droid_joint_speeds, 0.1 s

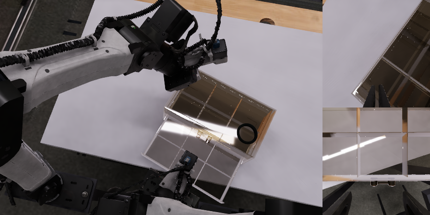R joints 93 87 38 -52 24 115, 60 -57 27, 41 -15 -90, -34 -94 0, 77. L joints -35 99 68 -27 21 31, 314 -61 119, 20 -58 -79, -95 -31 -1, 6. Camera 14 -40 709, 33 7 -94, 20 -98 0

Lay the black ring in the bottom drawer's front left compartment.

[-0.09, -0.19, 0.45, -0.61, 0.02, -0.09, 0.17, 0.01, 0.02, 0.02, -0.03, 0.03, 0.06, 0.93]
